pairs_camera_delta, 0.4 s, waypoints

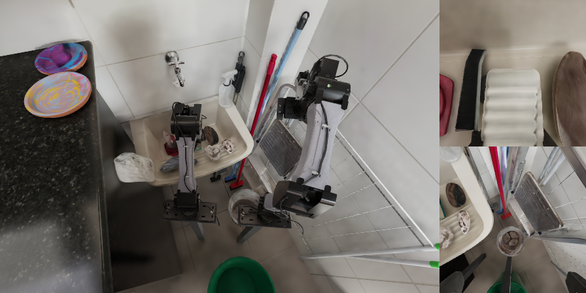R 251 -111 689, 2 3 100, 100 8 -2, 92. L -141 -56 1151, -14 -6 99, 95 -28 11, 39. Camera 1055, 2 -51 -86

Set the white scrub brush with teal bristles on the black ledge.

R: position x=+0 y=+0 z=+0 | L: position x=-6 y=-29 z=-38 rotation rx=+2.3 ry=-1.4 rz=-0.1 grip=-7
